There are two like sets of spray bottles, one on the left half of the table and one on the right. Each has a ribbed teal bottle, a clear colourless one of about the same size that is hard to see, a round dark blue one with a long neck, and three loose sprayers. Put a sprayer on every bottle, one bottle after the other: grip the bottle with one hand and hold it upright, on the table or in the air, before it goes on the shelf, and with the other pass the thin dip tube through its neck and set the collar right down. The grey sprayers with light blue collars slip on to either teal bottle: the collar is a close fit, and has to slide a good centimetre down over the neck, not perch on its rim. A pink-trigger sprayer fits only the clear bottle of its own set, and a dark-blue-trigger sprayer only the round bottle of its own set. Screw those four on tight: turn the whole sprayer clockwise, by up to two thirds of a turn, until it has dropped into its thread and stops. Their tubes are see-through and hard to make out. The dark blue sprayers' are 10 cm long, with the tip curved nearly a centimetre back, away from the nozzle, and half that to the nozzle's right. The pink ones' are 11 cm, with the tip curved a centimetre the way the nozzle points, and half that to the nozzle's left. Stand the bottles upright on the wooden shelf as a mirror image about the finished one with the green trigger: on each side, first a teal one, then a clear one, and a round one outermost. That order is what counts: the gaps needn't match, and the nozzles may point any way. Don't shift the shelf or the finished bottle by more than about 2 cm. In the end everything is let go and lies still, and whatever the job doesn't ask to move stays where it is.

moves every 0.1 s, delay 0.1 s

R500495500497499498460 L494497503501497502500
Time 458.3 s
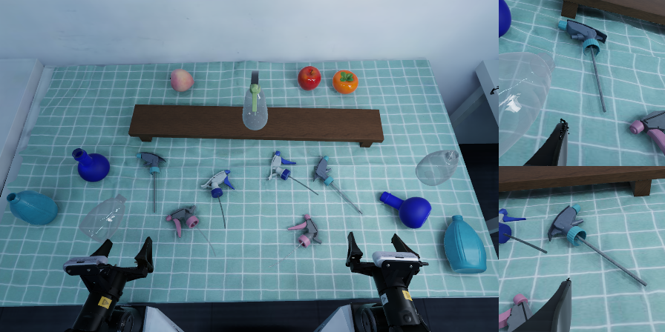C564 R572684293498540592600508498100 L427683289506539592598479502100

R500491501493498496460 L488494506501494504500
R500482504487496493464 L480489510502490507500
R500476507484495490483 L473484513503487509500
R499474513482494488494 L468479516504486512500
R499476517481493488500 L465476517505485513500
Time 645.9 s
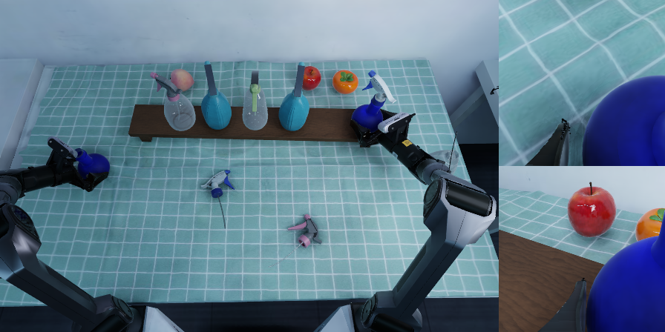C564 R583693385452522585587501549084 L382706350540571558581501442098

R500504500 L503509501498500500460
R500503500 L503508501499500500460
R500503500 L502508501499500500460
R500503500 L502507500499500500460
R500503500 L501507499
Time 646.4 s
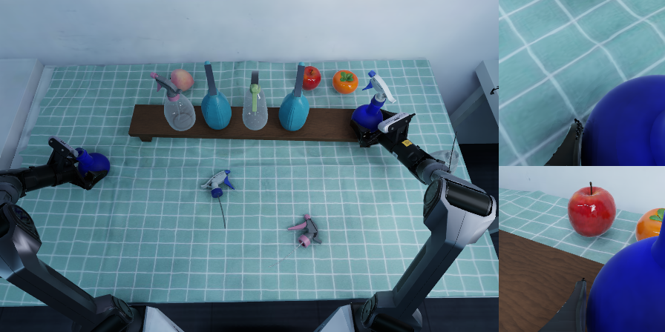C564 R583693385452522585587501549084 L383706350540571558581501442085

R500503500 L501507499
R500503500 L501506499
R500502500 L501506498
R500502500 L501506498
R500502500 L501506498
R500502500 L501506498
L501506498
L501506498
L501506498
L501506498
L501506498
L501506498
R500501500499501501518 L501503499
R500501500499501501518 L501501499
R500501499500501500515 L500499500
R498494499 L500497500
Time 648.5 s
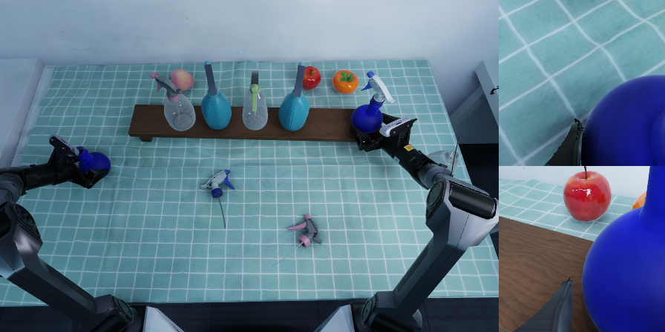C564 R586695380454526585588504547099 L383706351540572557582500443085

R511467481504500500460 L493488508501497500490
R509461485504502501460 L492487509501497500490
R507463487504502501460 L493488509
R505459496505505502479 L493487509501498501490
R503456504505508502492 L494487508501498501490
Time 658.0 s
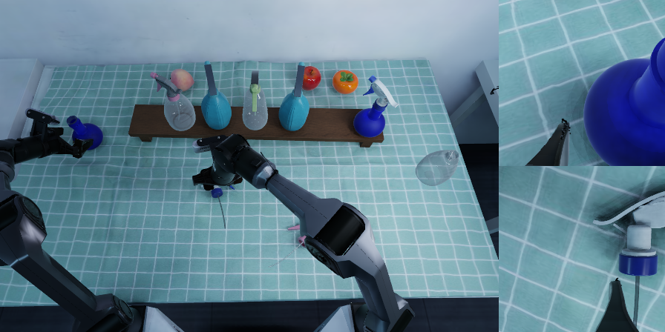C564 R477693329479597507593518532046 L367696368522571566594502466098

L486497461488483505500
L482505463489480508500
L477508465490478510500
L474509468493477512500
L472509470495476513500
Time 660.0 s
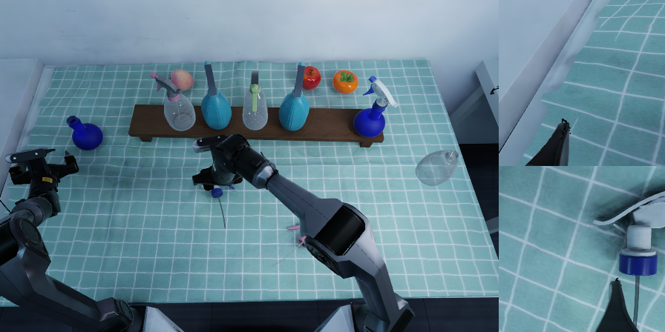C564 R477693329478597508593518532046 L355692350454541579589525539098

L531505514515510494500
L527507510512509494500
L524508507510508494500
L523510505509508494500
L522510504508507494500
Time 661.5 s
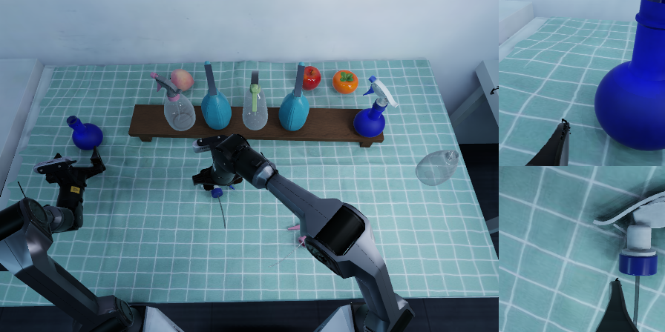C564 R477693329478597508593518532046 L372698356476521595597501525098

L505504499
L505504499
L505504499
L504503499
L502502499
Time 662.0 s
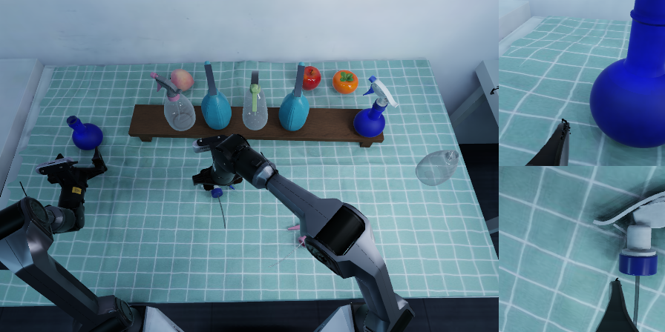C564 R477693329478597508593518532046 L373698356476521595597501524098

hold
hold
hold
hold
R499508501499500499500 L499502507
R497517501498499497500 L498505514501501500500
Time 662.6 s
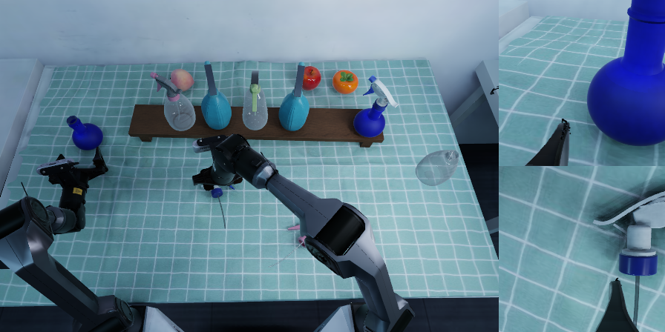C564 R477693329478597508593518532046 L373699356477520595597500524098

R495530501496499496500 L496508527502501500500
R494541500494499494500 L494509534503500501500
R497535499494499494500 L495506527
R498529498496499496500 L494506524
R499523498497500497500 L493506522
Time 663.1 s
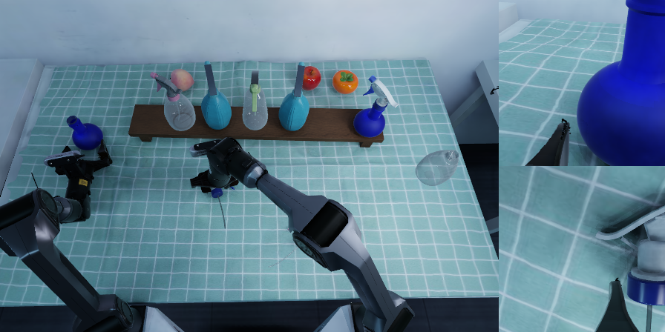C564 R475703330482598504593516532046 L373703366479517596598500522098

R499520499498500498500 L493505523500499500500
R499518498 L495504518
R499515499 L495503515
R498513500 L495502513
R499512500 L494502512
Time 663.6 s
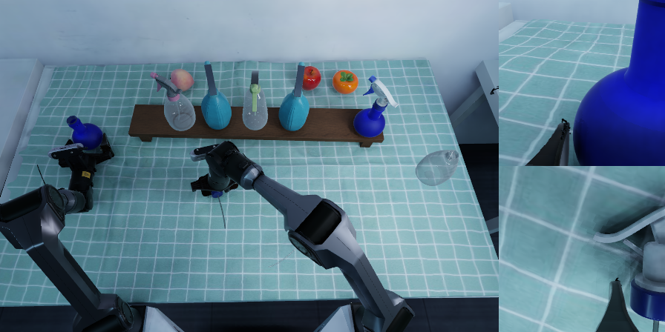C564 R475708330484599502594514532046 L372705373479517596598501522098

R500513500 L495501511
R500512500 L495500509
R500511499 L495500509
R501510499 L495500510
R501509499 L495500509
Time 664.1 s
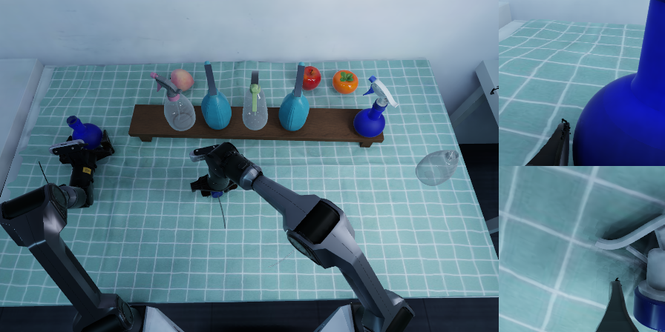C564 R474709330484599502594514532046 L371706376479517596598501522098

R501508499 L496499506
R501508499 L496499504
R501507499499500499460 L496499503500498499460
R501505499499500499460 L497499503500498500460
R501503499499500499468 L497498502500499500460
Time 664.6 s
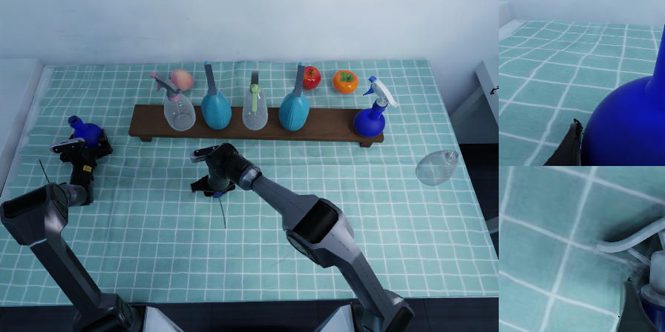C564 R474710330484599502594514532033 L371706377478517596598500522085

R501503499499500500468 L498499502500499500460
R501502499499500500468 L498499501500500500460
R500502499 L498499501501500500460
R500502499 L499499500
R501502499
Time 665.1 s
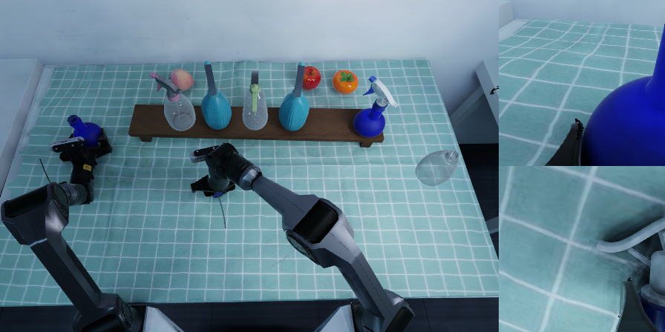C564 R474710330484599502594514532033 L370706378477517596597500523084

R501502499
R500502499
R500502499
hold
hold
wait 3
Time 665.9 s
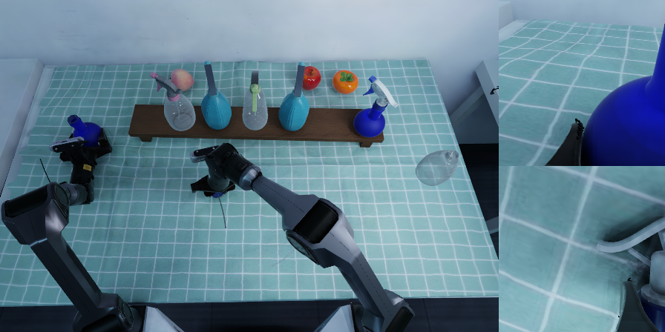C564 R474710330484599502593514533033 L370706378478517596597500523084

R501493500 L501495500
R501484501501500500490 L502491500
R502471506504501501490 L503488500
R502458512508502503490 L503486500
R502455514510502504490 L503489500499501500490
R502447520514503507490 L507489500498502500490
R502444524516504509490 L512488500498504500490
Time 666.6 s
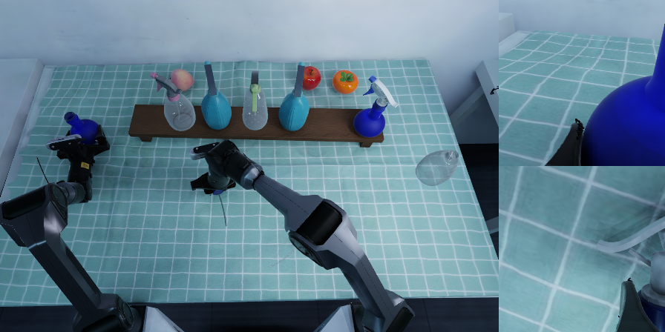C564 R475705331484599505593514533033 L370702378477515596597499523084

R503445527517504509490 L514487500498504500490
R503444529518504510490 L516487500499505500490
R503443530519503511490 L517487500499505501490
R502443529519503511490 L517487500498505501490
R501441529519502511490 L520488500498506501490
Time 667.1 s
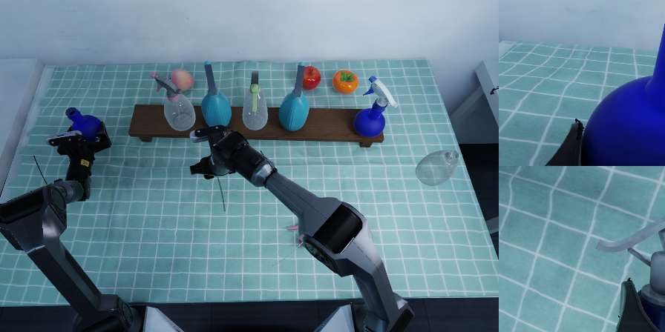C564 R475689339474594523593517533033 L375697379483515597598499517084

R500441528519502511490 L523488499498506500490
R500440528519502512490 L524489498499507500490
R500438528519502512490 L525490497499507501490
R500436528519502512490 L525490497499507501490
R500435528520501512490 L525489497499507501490
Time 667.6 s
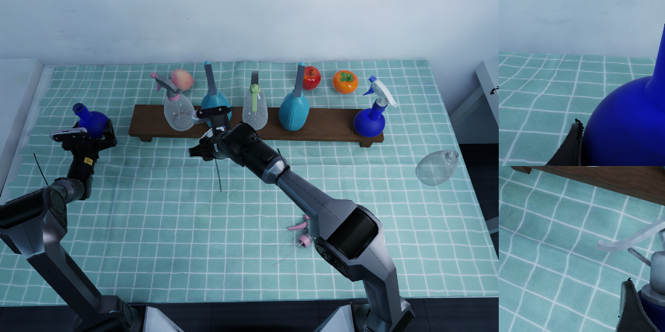C564 R474675348464584540591522535033 L383692378491515598600500509084

R499432528521501512490 L526488496499508501490
R499430528521501512490 L526489494499508501490
R500430526521501512490 L526491493499508501490
R501429526522500512490 L526492493499508501490
R502429526522500512490 L527491492500508501490
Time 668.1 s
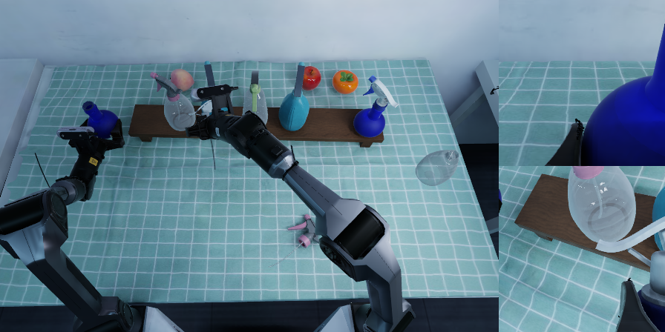C564 R472660358455570556588526539033 L392688377501515599600500499084

R502430524522501511490 L526490492500508501490
R504430523522501511490 L527490491500508502490
R504431523523502511490 L528490491500509502490
R505436521521502510490 L526491491501508501490
R506436522522502510490 L528492490501509501490
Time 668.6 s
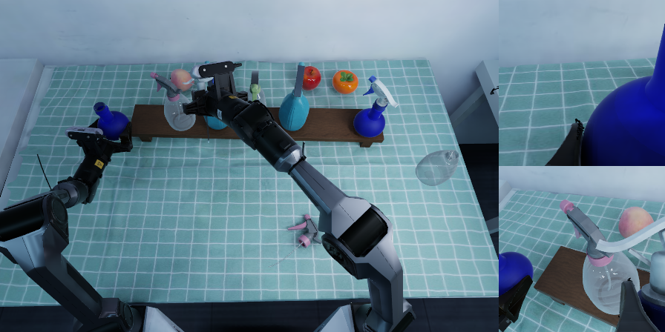C564 R470643367448550569585527545033 L401686374511516598599501489084

R506437522523502511490 L530493488500509501490
R506443518520502510490 L526493489500508501490
R507441517522501510490 L528494488500509501490
R507437516524501511490 L531494486500510500490
R507446511520501509490 L524495489500508500490
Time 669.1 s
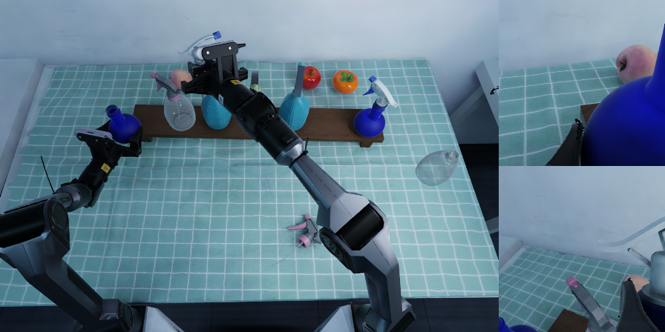C564 R470631375445530578583525549033 L410684371521516597598502479084

R507446509522500509490 L527495488501509500490
R506445508524499510490 L530496487501509501490
R503444505527497510490 L535496484500511501490
R502445501528495510490 L538497483500513501490
R496453493527490509490 L538498483500513501490
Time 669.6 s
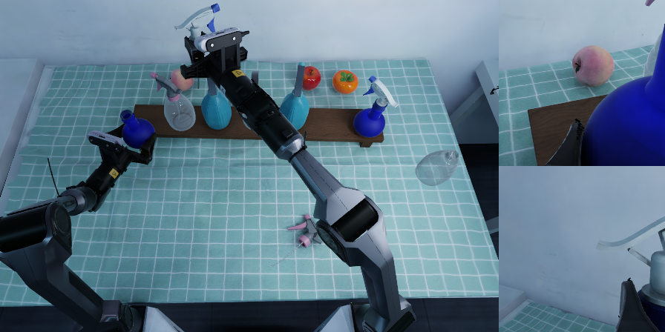C564 R469618382442501581580519557033 L423683366534516593594502465084

R492459486527487508490 L538499484500513500490
R486473477523483505490 L538499484500513500490
R482485472520480502490 L538500485500513500490
R480497467514478501490 L537501486500513500490
R480504465511477499490 L536502489499513500490
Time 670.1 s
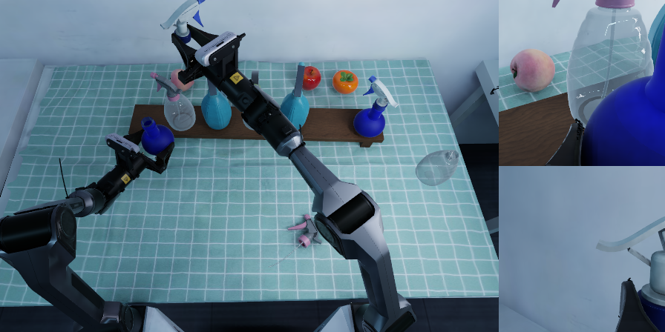C564 R463613378428476565566506575033 L437683360550516585586501449084

R487499472508483499490 L525502492499509500490
R490501471505484499490 L524503493499509500490
R491505470504483498490 L524504495500509500490
R493503472503485498490 L523503496500508500490
R495501472503485498490 L519503497500507500490
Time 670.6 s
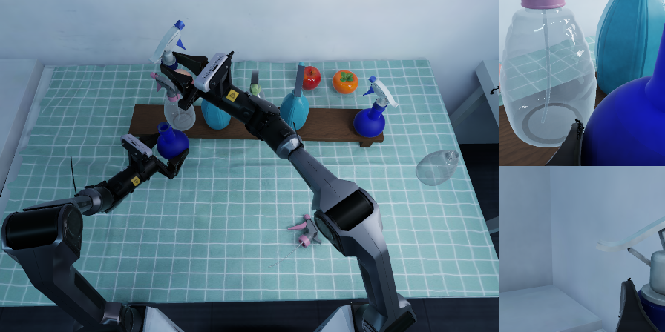C564 R456622368413477544545500589033 L448684357561516578579500438084

R497500474502487498490 L514502499500505500490
R498500476501488498490 L512502500500504500490
R499497480501490499490 L510502500500503500490
R501492483502492500490 L508501500
R502490486502494500490 L508501500500503500490
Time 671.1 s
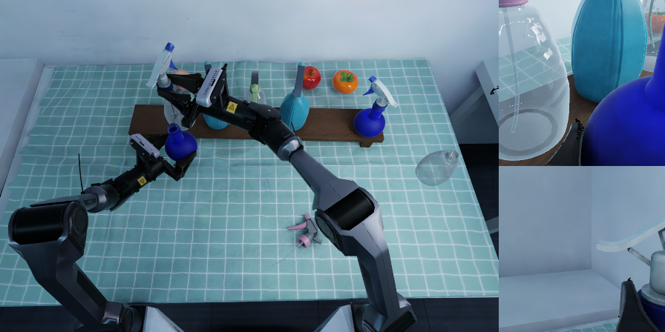C564 R453629360406481529530500595033 L453685357565516574575500434084

R503490488501495500490 L508501500500503501490
R503490489501495500490 L508502500500503501490
R504490489501495500490 L508502499500503501490
R504489489502495501490 L508502500
R503490489502496501490 L508502500500503500490
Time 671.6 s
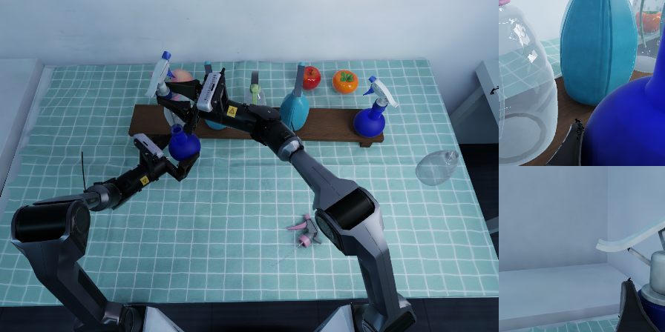C564 R452631357404484523524501597033 L455685356568517572573500431084

R504487491502497501490 L506502500
R504486493 L503501501
R504484494502499501490 L503500500
R504483495503499502490 L502500500
R505482495503499502490 L502500500
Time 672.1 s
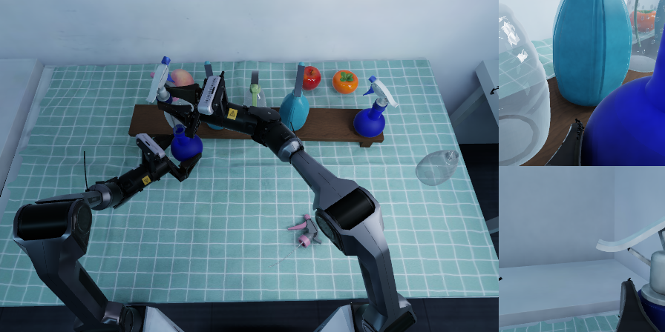C564 R452633356403485521521502598033 L457686356569517570572499430084

R504481495503499502490
R504483496503500502490
R503485497
R502490498
R501495499
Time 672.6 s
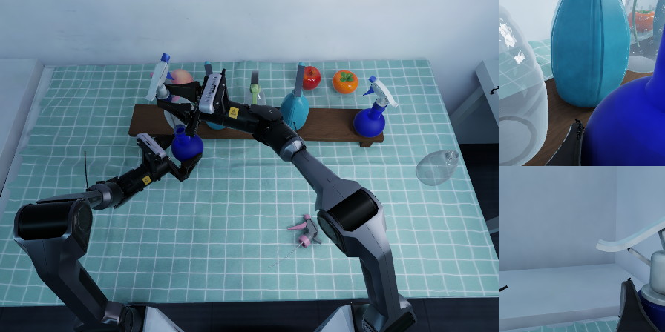C564 R453630354403484520521500598033 L457686356569517570571500430084

R501498501
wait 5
R500502502501500500490
R501504503502500500490
R502510505504500500490
R502517506504500500490
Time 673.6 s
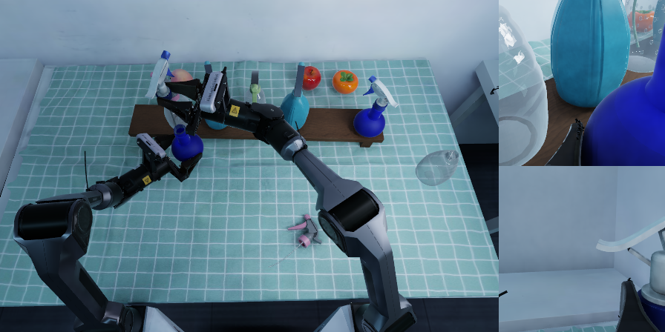C564 R453628355404482520521497598033 L457686356569517570571500430084

R500525506
R500530504
R499537502
R499542501
R499546500
